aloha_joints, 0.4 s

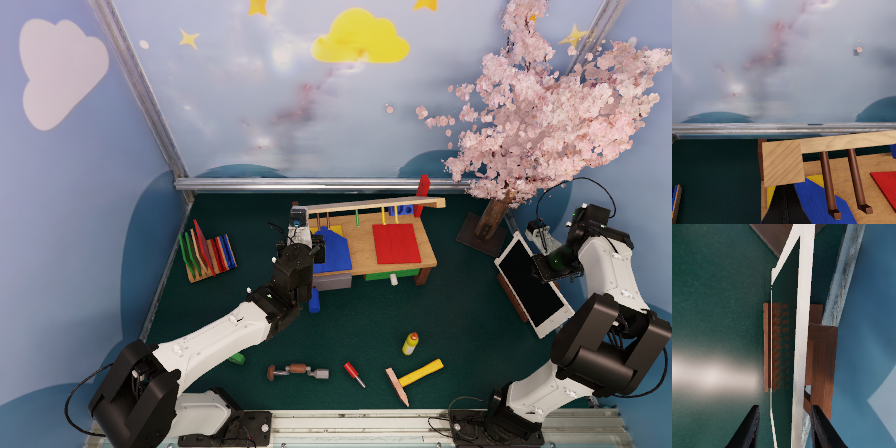R joints -28 94 80 -58 -3 -42, 321 -469 165, 29 -10 -95, 20 -97 16, 38. L joints -40 75 44 24 -39 -4, 369 133 293, 100 -2 -8, -2 -100 0, 0. Camera -124 68 897, 63 -1 -77, -1 -100 1
[-0.697, 1.311, 0.775, 0.420, -0.678, -0.069, 0.00, -0.491, 1.640, 1.388, -1.018, -0.056, -0.725, 0.40]

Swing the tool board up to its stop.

[-0.573, 1.420, 1.042, 0.310, -0.549, -0.036, 0.00, -0.493, 1.644, 1.376, -0.997, -0.028, -0.727, 0.27]
